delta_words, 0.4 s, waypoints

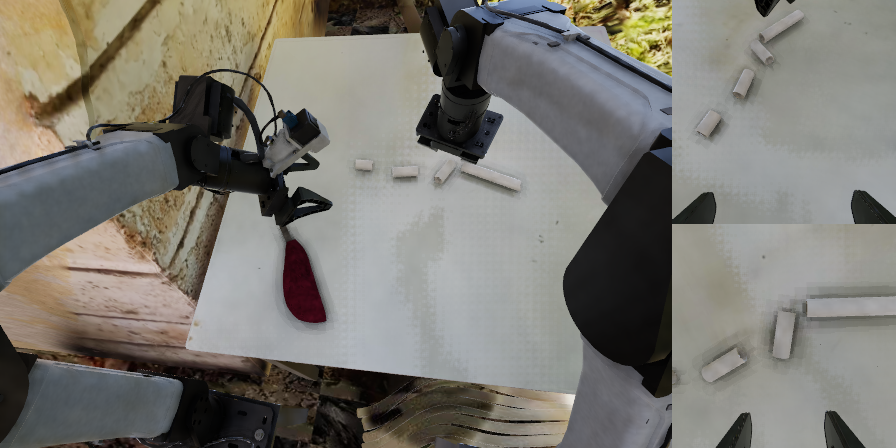R 151 434 371, 14 95 27, 86 2 -51, 44. L -67 418 305, 77 60 20, 26 -1 -97, 80. Camera 550, -8 87 49, 100 9 0

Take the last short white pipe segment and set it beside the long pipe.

R up 21 near 5 tipaway 3 ccw 3 tipright 3 close 1 L near 1 tipaway 0 open 1
